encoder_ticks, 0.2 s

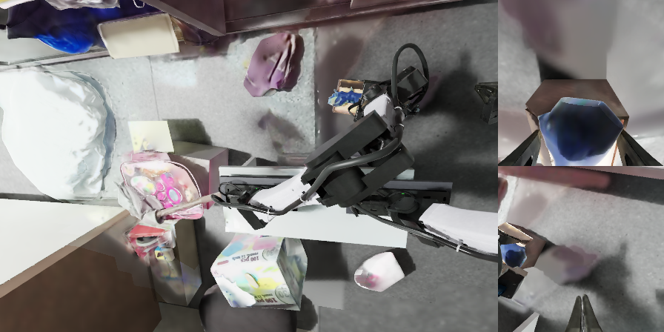R joints -49 121 51 -22 -29 -64, 255 -344 221, 37 33 -87, 30 -93 -23, 0. L joints -52 150 77 -18 1 49, 231 -124 96, -2 -1 -100, -98 20 1, 71. Camera 280 -3 958, -27 29 -92, -7 -96 -28
1488,3423,2633,1800,1716,1319,0,1460,3752,2921,1845,2063,2610,71

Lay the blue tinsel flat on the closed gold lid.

1488,3423,2633,1800,1716,1319,0,1458,3729,2910,1834,2056,2608,91
